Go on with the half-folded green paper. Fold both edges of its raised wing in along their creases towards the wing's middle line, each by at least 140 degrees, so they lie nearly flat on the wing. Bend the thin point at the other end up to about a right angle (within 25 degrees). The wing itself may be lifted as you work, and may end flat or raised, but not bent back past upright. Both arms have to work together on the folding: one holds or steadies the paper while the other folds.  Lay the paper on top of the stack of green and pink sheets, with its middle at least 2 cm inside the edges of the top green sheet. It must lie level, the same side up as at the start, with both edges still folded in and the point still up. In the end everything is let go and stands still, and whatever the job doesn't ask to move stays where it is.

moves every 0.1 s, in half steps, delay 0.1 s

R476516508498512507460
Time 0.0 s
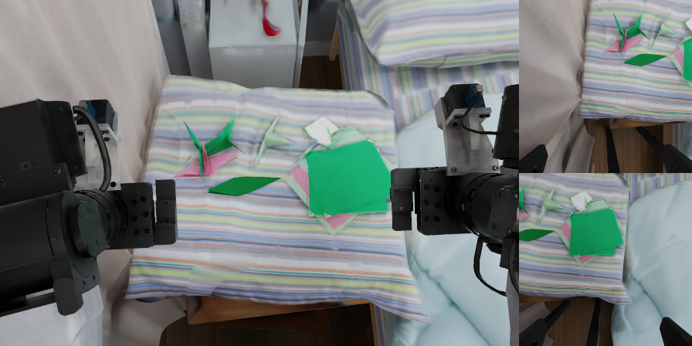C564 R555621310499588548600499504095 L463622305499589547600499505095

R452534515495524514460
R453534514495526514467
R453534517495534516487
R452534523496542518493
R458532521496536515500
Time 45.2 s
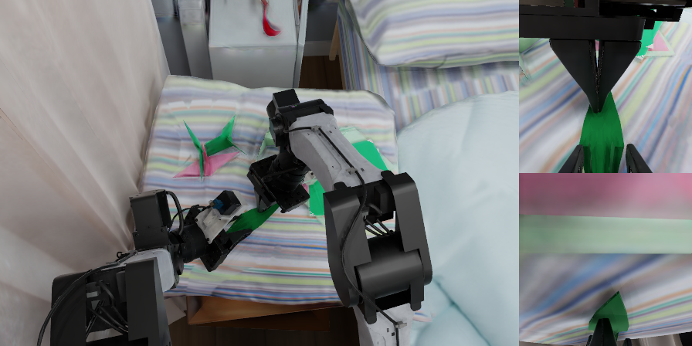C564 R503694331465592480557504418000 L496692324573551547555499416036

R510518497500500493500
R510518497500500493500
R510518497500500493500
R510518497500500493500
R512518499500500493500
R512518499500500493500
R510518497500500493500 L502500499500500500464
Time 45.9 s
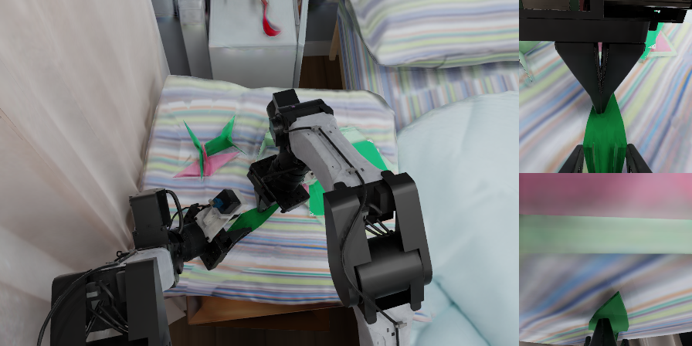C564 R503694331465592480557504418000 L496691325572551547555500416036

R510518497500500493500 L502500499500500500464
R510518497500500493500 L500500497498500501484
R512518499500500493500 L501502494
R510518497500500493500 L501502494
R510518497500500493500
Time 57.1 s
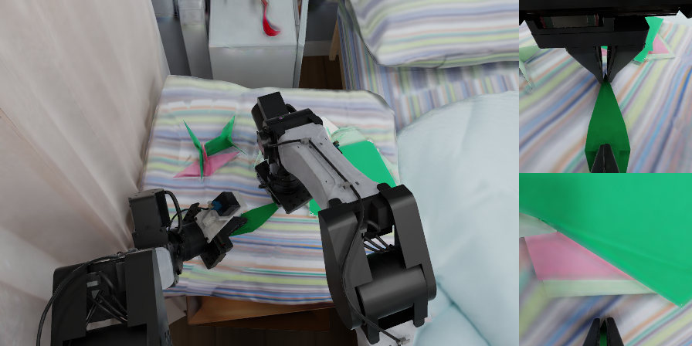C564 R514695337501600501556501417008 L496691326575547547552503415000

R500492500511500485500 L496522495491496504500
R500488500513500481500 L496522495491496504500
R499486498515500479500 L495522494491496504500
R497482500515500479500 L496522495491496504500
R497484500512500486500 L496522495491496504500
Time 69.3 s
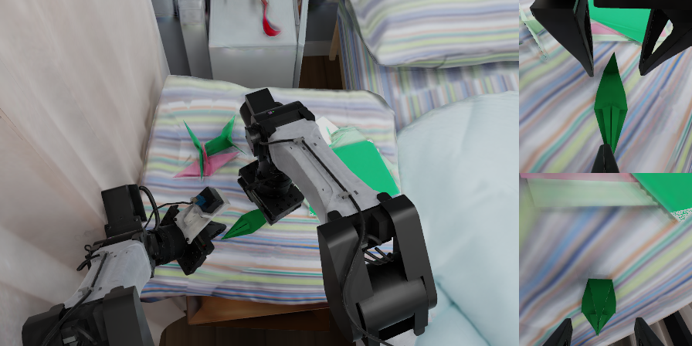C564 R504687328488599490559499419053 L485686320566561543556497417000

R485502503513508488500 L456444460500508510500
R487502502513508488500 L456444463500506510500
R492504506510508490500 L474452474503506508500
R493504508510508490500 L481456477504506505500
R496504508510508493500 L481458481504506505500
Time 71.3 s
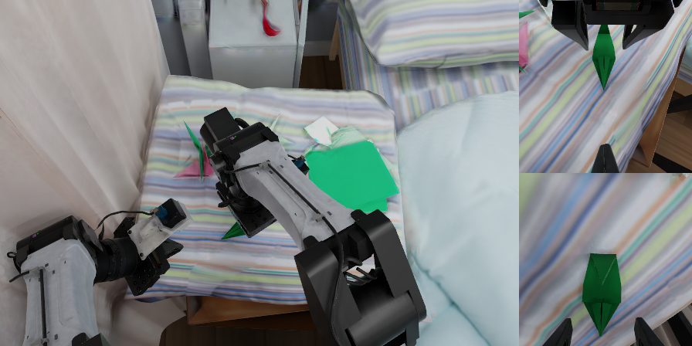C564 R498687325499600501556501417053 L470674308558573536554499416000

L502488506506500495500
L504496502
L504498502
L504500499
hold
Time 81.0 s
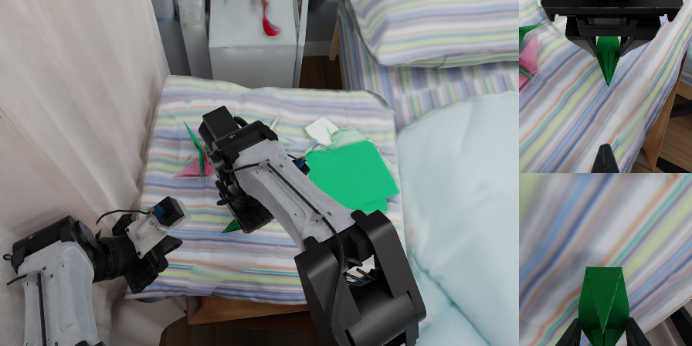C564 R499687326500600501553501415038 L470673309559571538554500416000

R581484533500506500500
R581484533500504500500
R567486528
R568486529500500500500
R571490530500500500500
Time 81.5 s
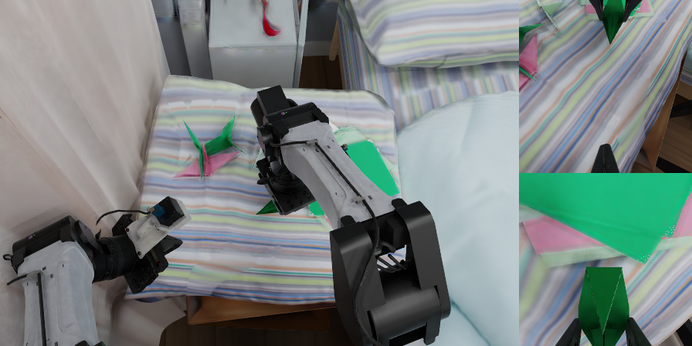C564 R515686333500600501545501411038 L470673309559571538554500416000

R566494526499500498500
R572500527497502500500
R574504527494502499500
R567510523494500499500
R568510522493500498500
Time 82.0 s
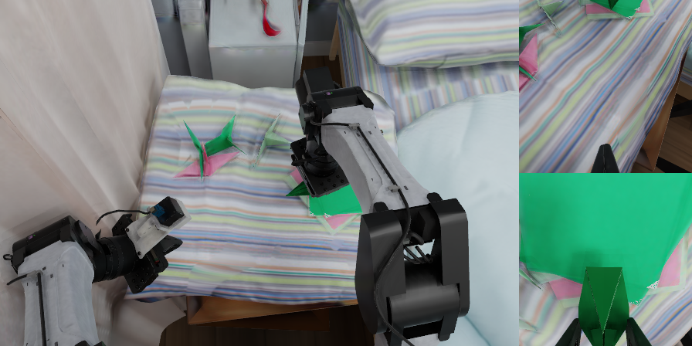C564 R529683341499600503540503408038 L470673309559571538554500416000

R559510516493498498500
R552508517494498499500
R545508511494498499500
R534510505494498499500
R526514506494496499500
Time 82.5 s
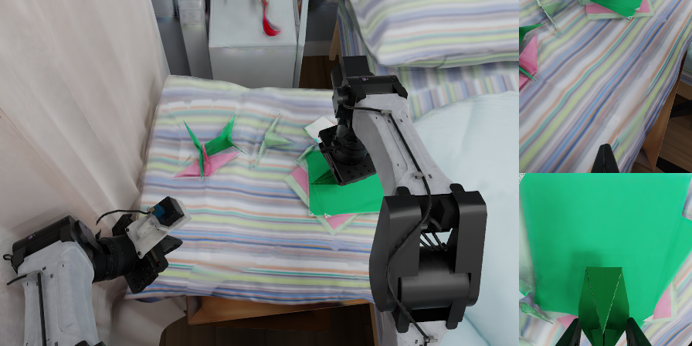C564 R541683346500600503536503407038 L470673309559571538554500416000

R522518503494496499500
R521518505494496499500
R522518503
R521516505
R520516503496498501500
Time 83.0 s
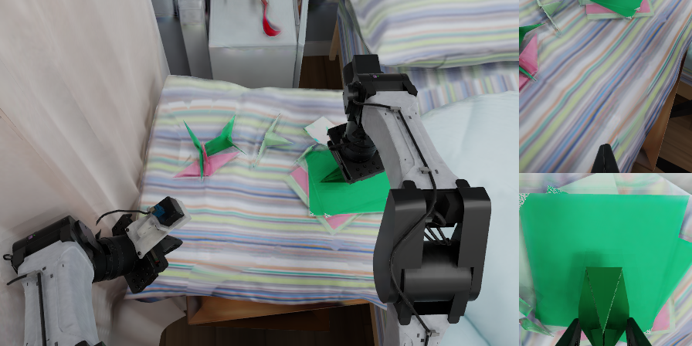C564 R544685347500600502536502407038 L470673309559571538554500416000

R520518503
R515516504
R510514503
R504510502
R503508500
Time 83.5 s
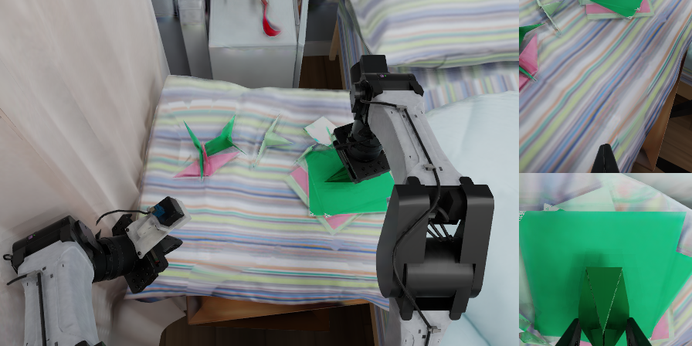C564 R546686347500600502535502406038 L470673309559571538554500416000

R503508500
R502508499
R502506496
R500504497
hold
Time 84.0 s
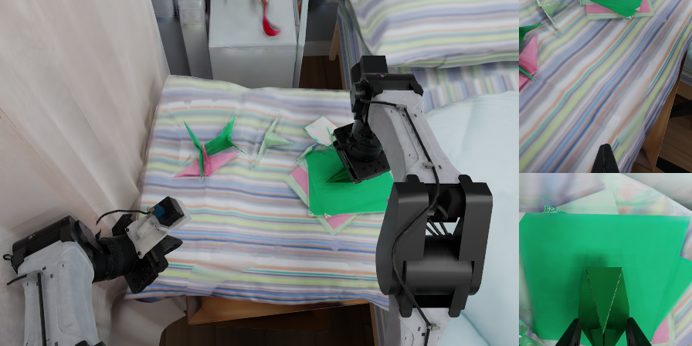C564 R547687348500600501537501407038 L470673309559571538554500416000

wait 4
R500506500
R500510500
R500516500
R500520500
R499524498
R499526496
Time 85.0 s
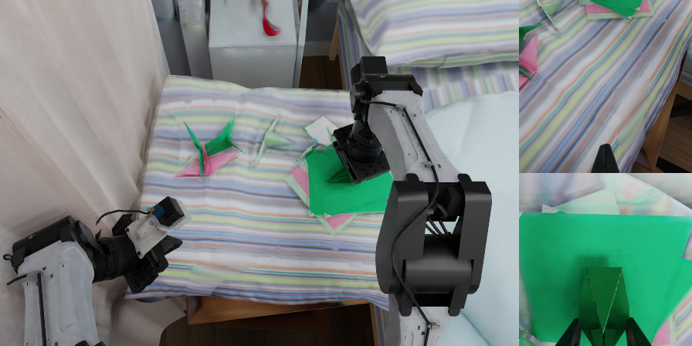C564 R546688348500600501537501407038 L470673309559571538554500416000

R499528496
R499528498
R499522498
R499516498
R500512497
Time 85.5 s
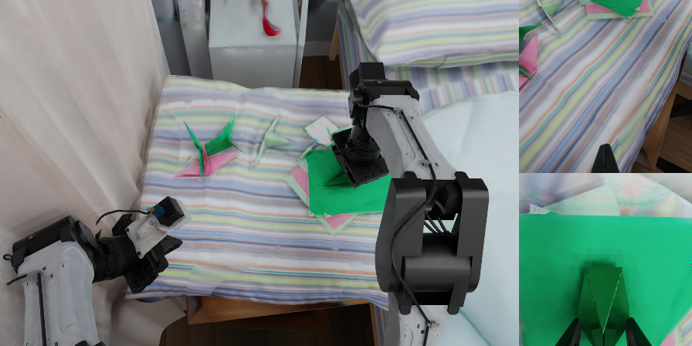C564 R546691348499600500537501407038 L470673309559571538554500416000

R499510496
R499510496
R499508496
hold
hold
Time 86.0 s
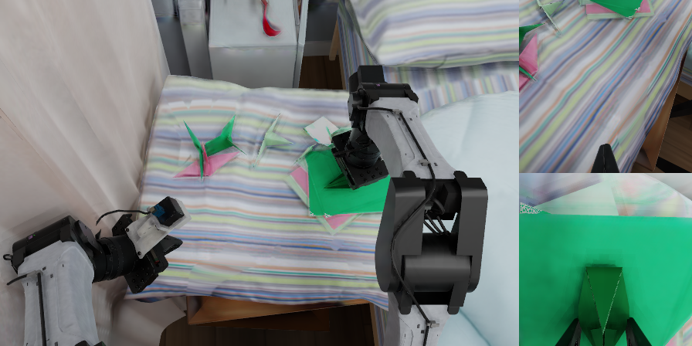C564 R546692347499600500537500407038 L470673309559571538554500416000

hold
hold
hold
R500498500499502498521
R500498500499502498521
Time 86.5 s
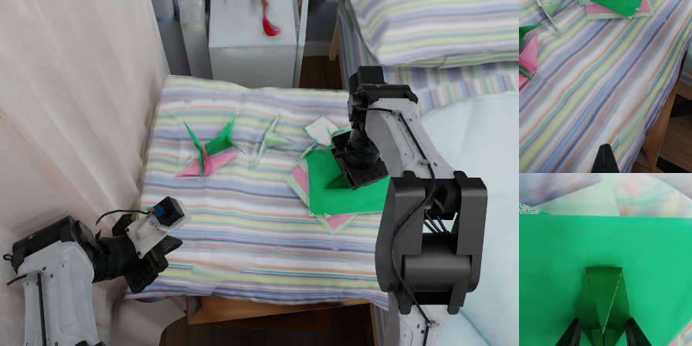C564 R546693347499600500537501407043 L470673309559571538554500416000

R500498500499502498513
hold
hold
hold
R503478500
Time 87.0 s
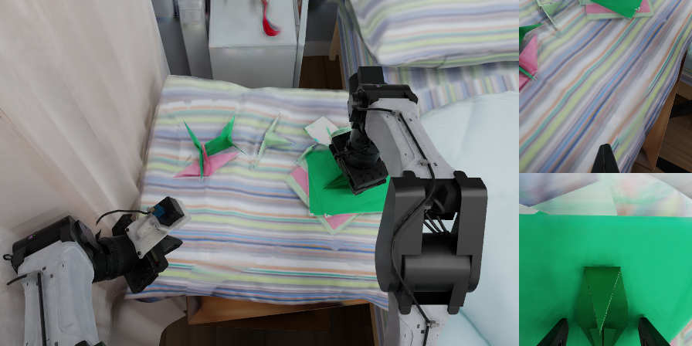C564 R546693347499600500536500407059 L470673309559571538554500416000

R502458503
R502442503
R503434500
R501432492
R503428488
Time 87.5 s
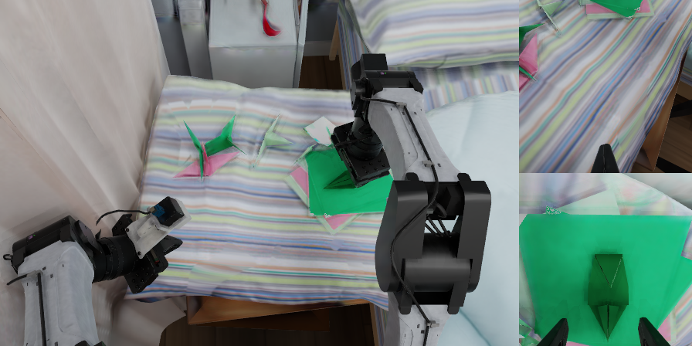C564 R546686348499600500536500407059 L470673309559571538554500416000

R503418470516500498500
R504406458532500499500
R504392445546500499500
R504380462560498498500
R503412490550498498500
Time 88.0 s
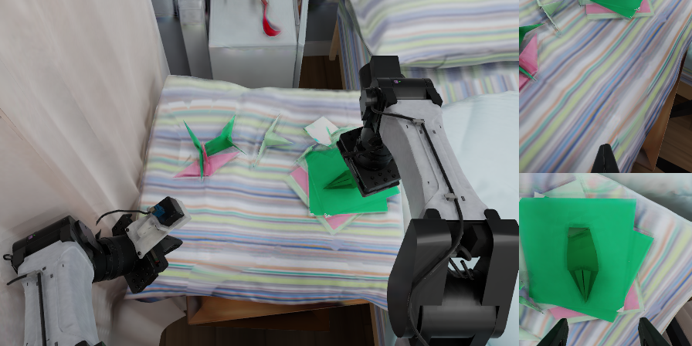C564 R546673338499600508536508407059 L470673309559571538554500416000

R503452510533498498500
R503484525519500499500
R505502516509500499500
R504502509506500498500
R504500505
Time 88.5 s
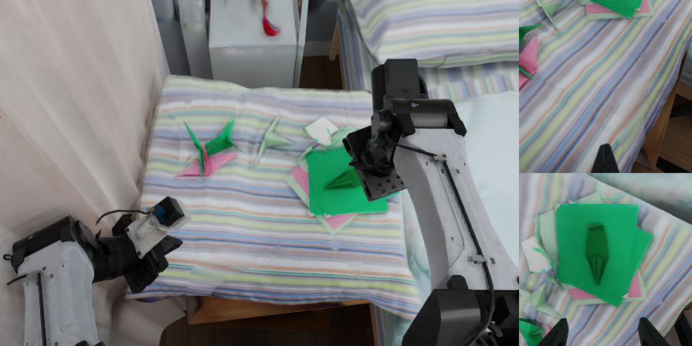C564 R546665337500597524536523409059 L470673309559571538554500416000

R502498503
R502496503
R501496502
R502496499
R502496499
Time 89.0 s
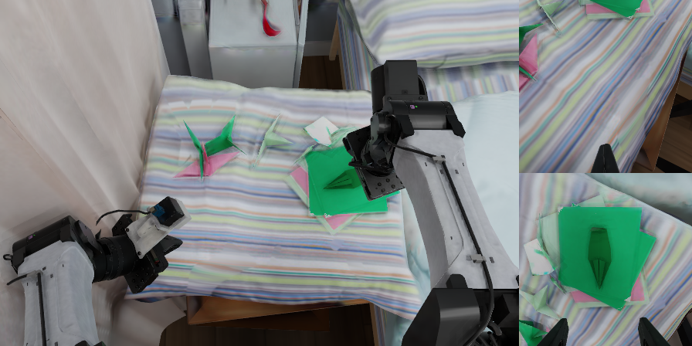C564 R547665338500597525536524410059 L470673309559571538554500416000

R500496497
R499496498
hold
R499496498
hold
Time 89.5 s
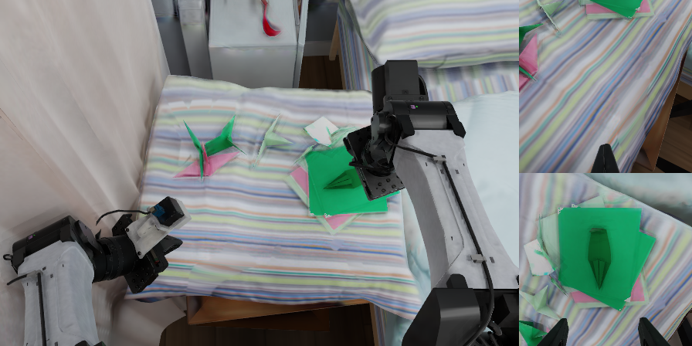C564 R547665338500597525535524410059 L470673309559571538554500416000

hold
hold
hold
hold
hold
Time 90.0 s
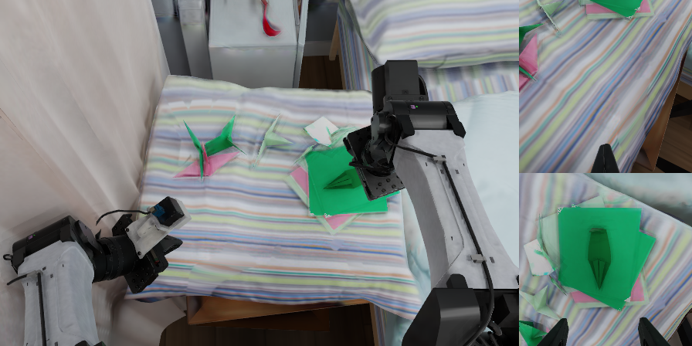C564 R547665338500597525536523410059 L470673309559571538554500416000

hold
hold
hold
hold
hold
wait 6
done
